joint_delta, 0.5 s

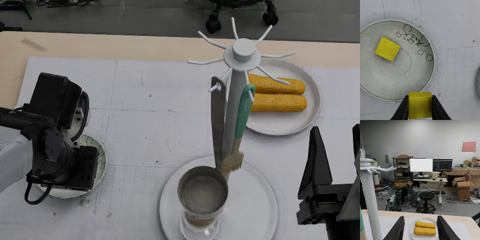R joints 31 12 27 -3 24 -5, 214 -183 348, 98 11 19, 11 -99 0, 46. L joints -11 84 51 -43 3 -6, 287 165 68, 24 -11 -96, -11 -99 8, 31. Camera -74 -21 818, 54 3 -84, 5 -100 0

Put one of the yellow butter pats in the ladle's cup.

R500500500500500500501 L336262410551469458497
